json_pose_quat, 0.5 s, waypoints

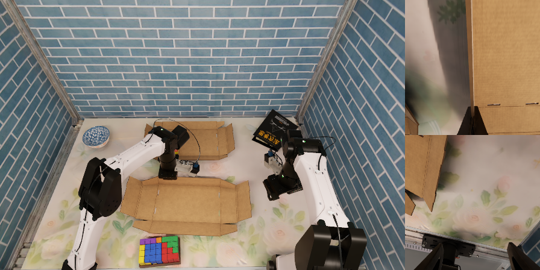R 229 -326 170, -2 1 -100, 33 -94 -1, 73. L 355 55 60, -2 1 -100, -100 5 2, 3. Camera -119 -62 895, 64 -1 -77, -1 -100 0
{"right": {"position": [0.229, -0.326, 0.170], "rotation": [0.004, -0.986, -0.169, 0.007], "gripper": 0.073}, "left": {"position": [0.355, 0.055, 0.060], "rotation": [0.004, 0.688, -0.726, -0.009], "gripper": 0.003}}

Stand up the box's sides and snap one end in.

{"right": {"position": [0.249, -0.295, 0.162], "rotation": [0.003, -0.989, -0.150, 0.008], "gripper": 0.067}, "left": {"position": [0.373, 0.100, 0.057], "rotation": [-0.004, 0.701, -0.713, 0.009], "gripper": 0.000}}
